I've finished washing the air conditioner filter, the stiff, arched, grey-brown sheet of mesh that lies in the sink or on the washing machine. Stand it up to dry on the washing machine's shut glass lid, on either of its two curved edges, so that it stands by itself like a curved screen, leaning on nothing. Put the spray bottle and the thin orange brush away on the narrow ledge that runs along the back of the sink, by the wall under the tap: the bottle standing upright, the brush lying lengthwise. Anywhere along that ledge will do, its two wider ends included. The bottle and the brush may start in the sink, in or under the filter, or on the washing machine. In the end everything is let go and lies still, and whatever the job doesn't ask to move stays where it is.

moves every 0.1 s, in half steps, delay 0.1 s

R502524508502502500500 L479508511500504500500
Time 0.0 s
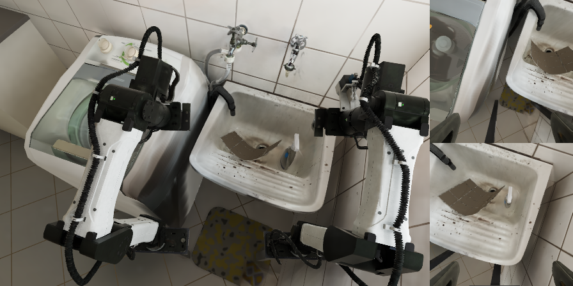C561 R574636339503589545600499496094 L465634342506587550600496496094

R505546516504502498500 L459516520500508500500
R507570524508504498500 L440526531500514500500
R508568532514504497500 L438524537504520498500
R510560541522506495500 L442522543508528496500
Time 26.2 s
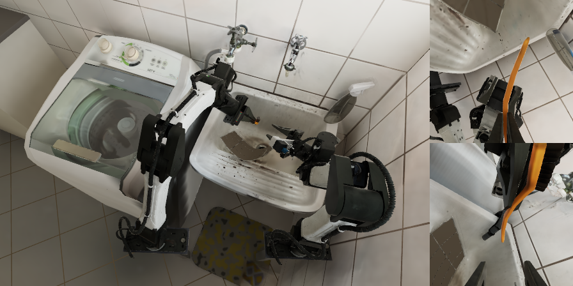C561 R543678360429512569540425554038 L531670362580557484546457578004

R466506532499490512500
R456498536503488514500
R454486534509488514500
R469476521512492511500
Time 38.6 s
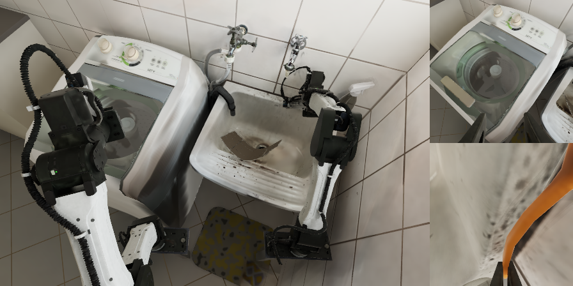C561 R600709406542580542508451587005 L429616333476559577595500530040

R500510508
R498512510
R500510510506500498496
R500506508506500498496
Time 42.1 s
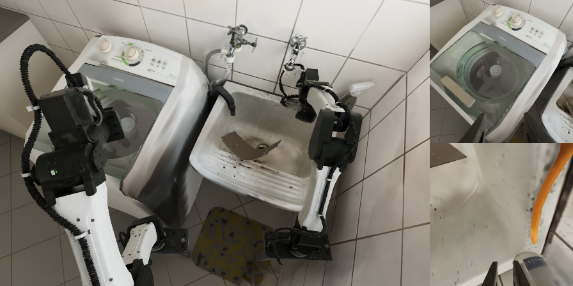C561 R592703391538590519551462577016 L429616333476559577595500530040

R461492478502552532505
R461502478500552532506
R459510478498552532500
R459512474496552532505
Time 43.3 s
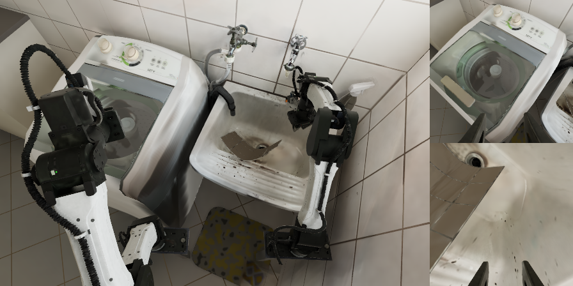C561 R579710381506600494598495521035 L429616333476559577595500530040

R467508484493556532500
R467508484493556532506
R467508484491558532500
R467512482489558529500
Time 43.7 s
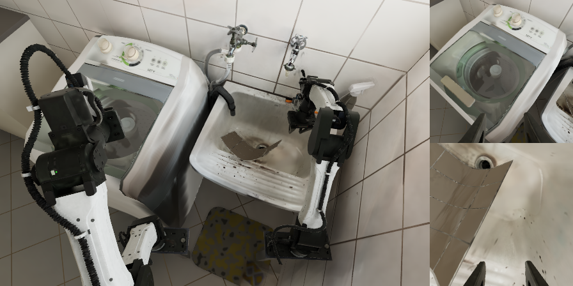C561 R576712380493599491600507496042 L429616333476559577595500530040

R467516478487558531500
R465520476485556531500
R467522480485556531500
R469522489487556529500
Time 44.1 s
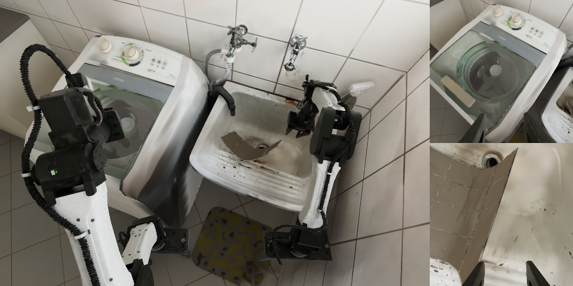C561 R573715377479597488594517470042 L429616333476559577595500530040

R470522495489556529500
R474522503489556527500
R479522511493552526500
R483518515495542522500
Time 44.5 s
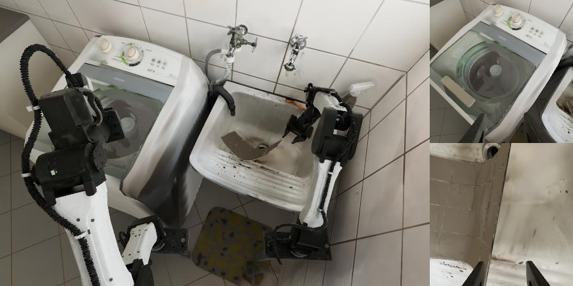C561 R571719375466593487581522446042 L429616333476559577595500530040

R485514515495536520500
R487512515497532518500
R489512518497532518500
R491510520497532518500
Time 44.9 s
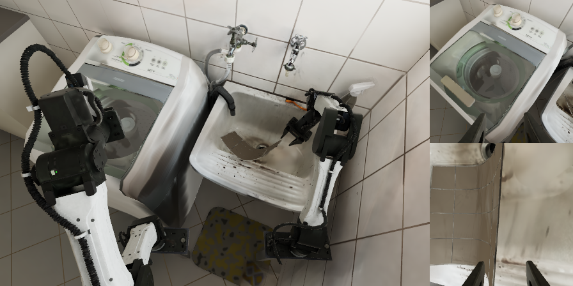C561 R570723375459590488571523434042 L429616333476559577595500530040

R493508518499524514500
R493502516501516512500
R493494518506510508500
R495490520508508508500
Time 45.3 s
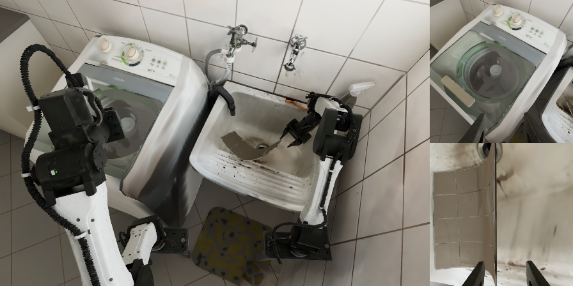C561 R569725375455589488565523427042 L429616333476559577595500530040

R495490518508506506500
R497490518508506506500
R497490516508506504500
R499492512506504504500
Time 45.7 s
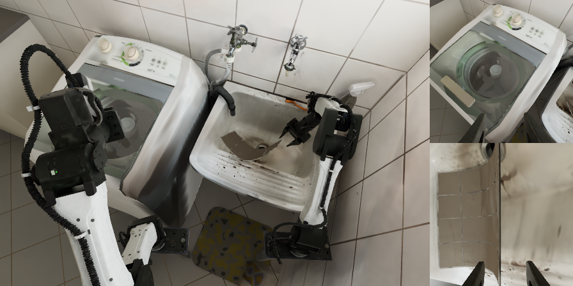C561 R569725376453588490563526426042 L429616333476559577595500530040

R500492508
R500494504
R500494502
R500494500
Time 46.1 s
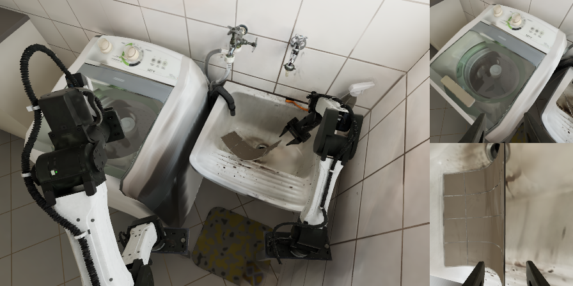C561 R569724377452587492561527426042 L429616333476559577595500530040

R502496500
R502496500
R502496500
R502496500
R502496500
R502496500
R500496500
R500496500
R494508498
R486518495
R476534493
R470538493
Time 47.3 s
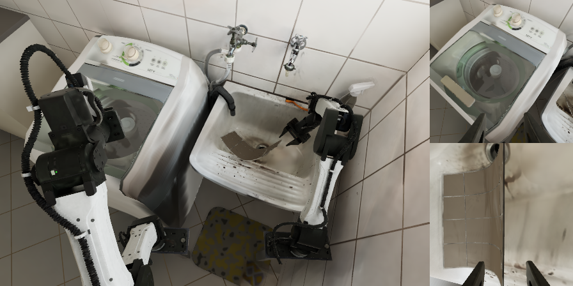C561 R569727376452587492561527426042 L429616333476559577595500530040

R470538499
R472526503
R472526503
R472526499
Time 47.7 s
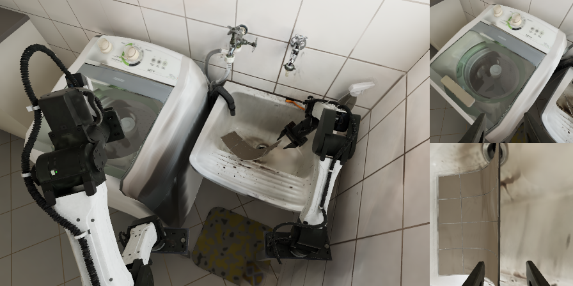C561 R567730376452588494561528426042 L429616333476559577595500530040

R472530495
R470530493
R474526495
R472528493
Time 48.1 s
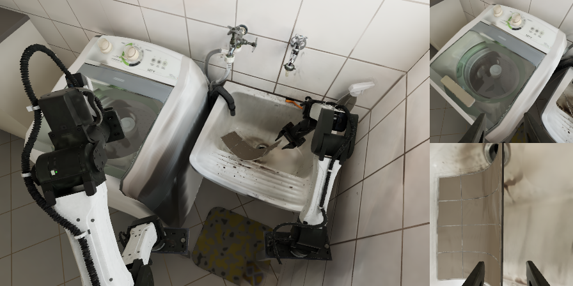C561 R565732376453588495561528426042 L429616333476559577595500530040

R472530491
R471534489494498504500
R473530487494498504500
R476528489494498504500
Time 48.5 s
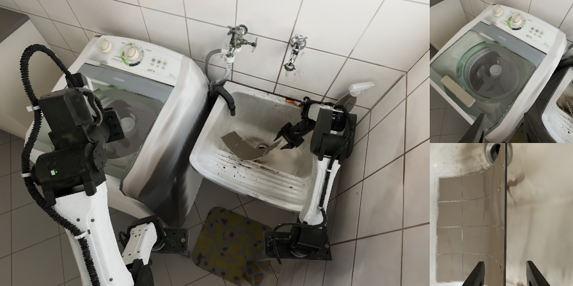C561 R564733377453588496561529426042 L429616333476559577595500530040

R479528485492498504460
R479528485492498504460
R479528485492498504480
R481528481492496502500
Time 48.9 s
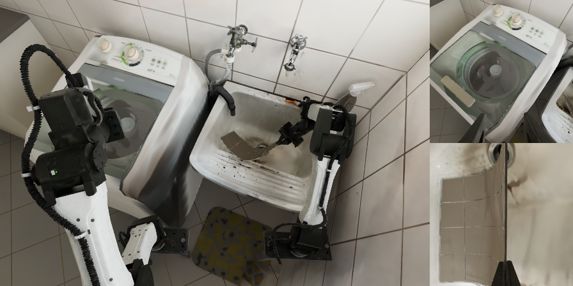C561 R564733377452588497560530426003 L429616333476559577595500530040

R483528479490496502500
R485526479490496500500
R489522477492494498499
R489522477492494498499
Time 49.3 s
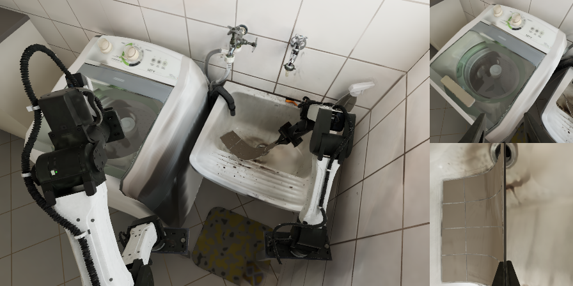C561 R563733378451587498559531425002 L429616333476559577595500530040

R489522477492494498499
R489522479492494498499
R489522479492494498499
R489522479492494498499
R489522479492494498499
R489522479492494498499
R489522479492494498499
R489522477492494498499
R489522479492494498499
R489522479492494498499
R489522479492494498499
R489500477492494498499
R487478475492494498499
R487440471492494498499
R486402467492494498499
R492366456494494494499
R502338450496496490499
R512364465500498492499
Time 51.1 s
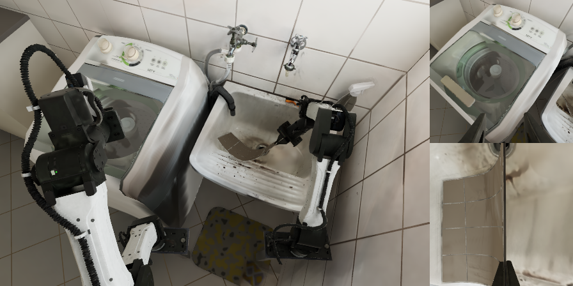C561 R560724372452588492561526425002 L429616333476559577595500530040

R514366463509498488499
R510368450513496487499
R499358432517494487499
R489344437525492485499
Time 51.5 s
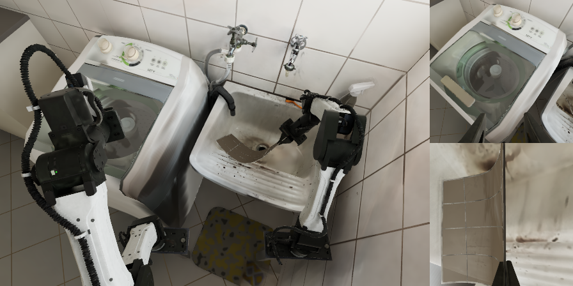C561 R559709364457590492564524427002 L429616333476559577595500530040

R477344445535492488499
R470352447539494490499
R460362454542498494499
R455368468548504496499
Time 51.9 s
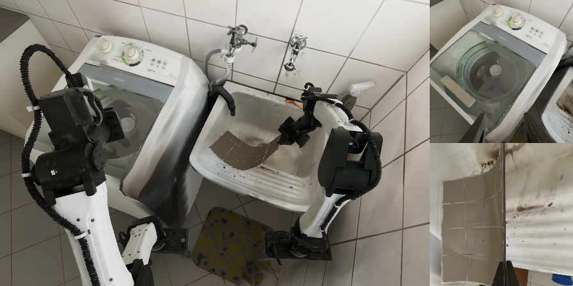C561 R552690354461592503570532436002 L429616333476559577595500530040

R447380485554508501499
R442386503560510503499
R435394521564510505499
R430398533566510505499
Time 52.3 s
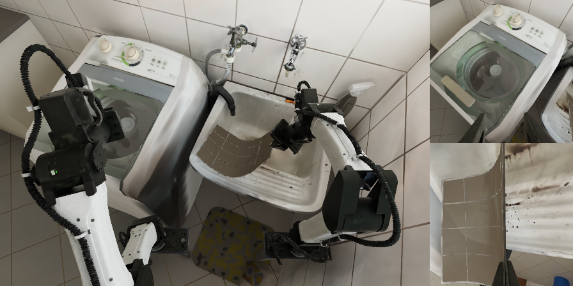C561 R541678346462591517572540444002 L429616333476559577595500530040

R426400547570508511499
R413390558577502518499
R427392569571498523499
R438392577567496529499
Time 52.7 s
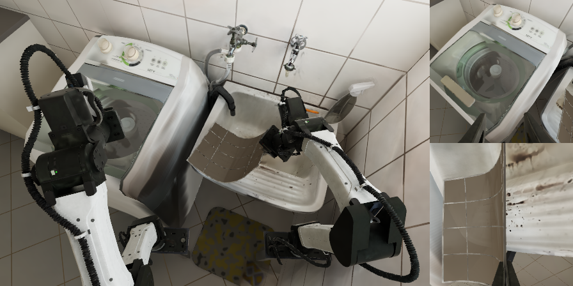C561 R535677341472592527574539445002 L429616333476559577595500530040

R446392584561492533499
R444390583563490533499
R444388581563490531499
R446390582563490531499
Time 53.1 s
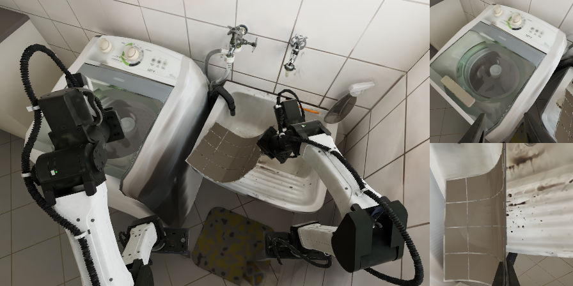C561 R535677342472592528573539444002 L429616333476559577595500530040

R446390582563490533499
R446388582561488533499
R446388580561488533499
R446388580561488533499
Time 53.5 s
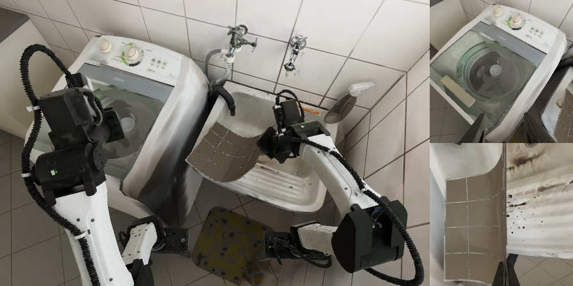C561 R535677342472592528573539444002 L429616333476559577595500530040

R448388580561488533499
R422384578569484533499
R409396572571486525499
R448442548546498510499
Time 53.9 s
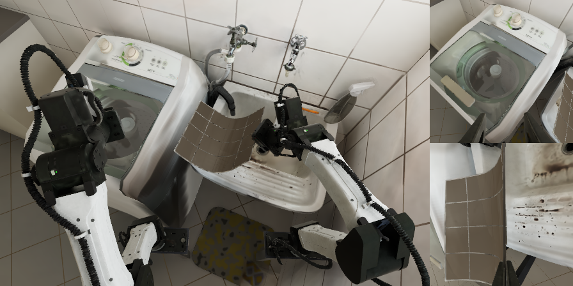C561 R522662348453574547570564468002 L429616333476559577595500530040

R462472540538508504499
R470490541534514502499
R460492542540514502499
R456480550546516504499
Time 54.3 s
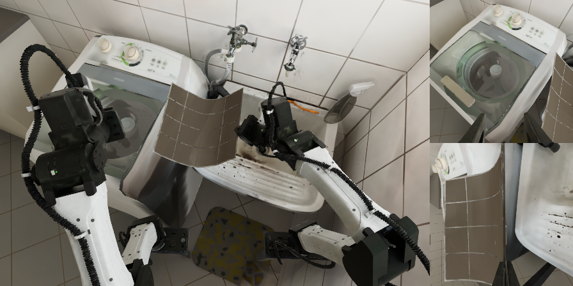C561 R508656349443562554568573489002 L429616333476559577595500530040

R461474562550520506499
R463470570552522506499
R462474576552522508499
R462484580550522506499
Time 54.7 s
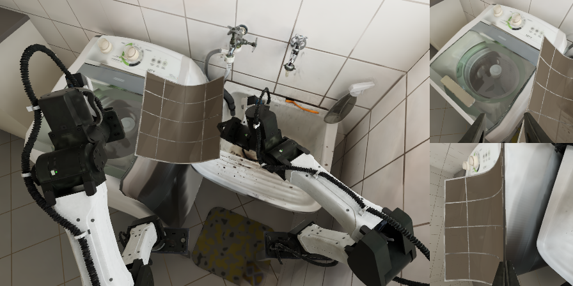C561 R495650351435544563562578510002 L429616333476559577595500530040

R464488580550520504499
R464482578552518504499
R464478578556518507499
R464476576556518507499
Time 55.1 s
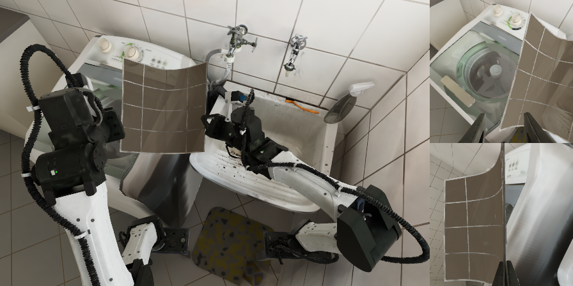C561 R483647356430526567558576530002 L429616333476559577595500530040

R464476574556518509499
R466472575556518509499
R466462575556518511499
R464450576559518513499
